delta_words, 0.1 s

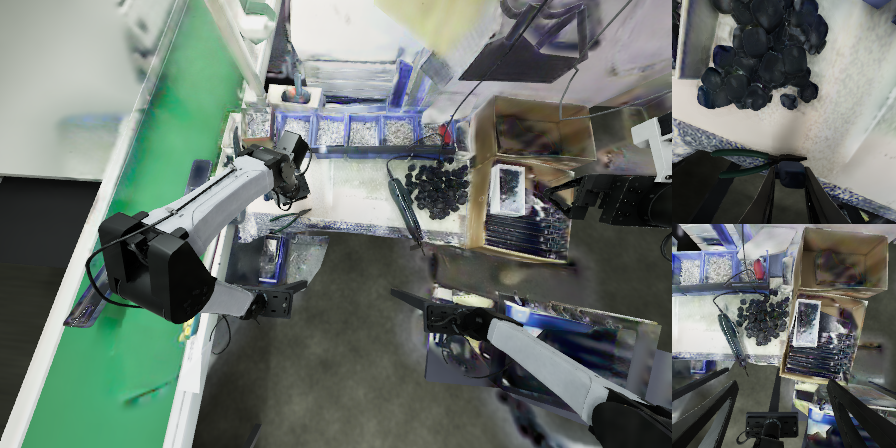R 418 321 126, 3 87 48, 100 0 -7, 95. L -148 571 227, -4 99 11, 94 0 34, 30. Camera 642, -3 97 23, 100 3 0

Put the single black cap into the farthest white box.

R right 0 L left 31 up 9 away 16 tipaway 1 ccw 6 tipright 3 close 30
